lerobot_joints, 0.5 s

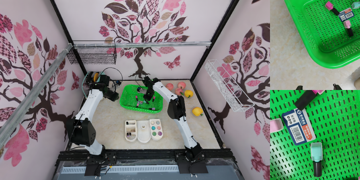R joints 29 144 137 -76 -5 -31, 445 -43 70, 7 13 -99, 87 -50 0, 35. L joints -8 93 87 -58 14 27, 375 214 211, 40 -30 -87, -60 -80 0, 35. Camera -132 65 887, 64 0 -76, -1 -100 -1
{"right_j1.pos": 28.9, "right_j2.pos": 144.3, "right_j3.pos": 137.4, "right_j4.pos": -76.2, "right_j5.pos": -4.6, "right_j6.pos": -31.0, "right_grip.pos": 37, "left_j1.pos": -7.7, "left_j2.pos": 93.0, "left_j3.pos": 87.3, "left_j4.pos": -58.5, "left_j5.pos": 14.4, "left_j6.pos": 27.1, "left_grip.pos": 37}

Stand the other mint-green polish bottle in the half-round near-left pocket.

{"right_j1.pos": 29.7, "right_j2.pos": 150.3, "right_j3.pos": 141.9, "right_j4.pos": -73.1, "right_j5.pos": -4.8, "right_j6.pos": -31.2, "right_grip.pos": 37, "left_j1.pos": -7.7, "left_j2.pos": 93.0, "left_j3.pos": 87.3, "left_j4.pos": -58.5, "left_j5.pos": 14.4, "left_j6.pos": 27.1, "left_grip.pos": 38}
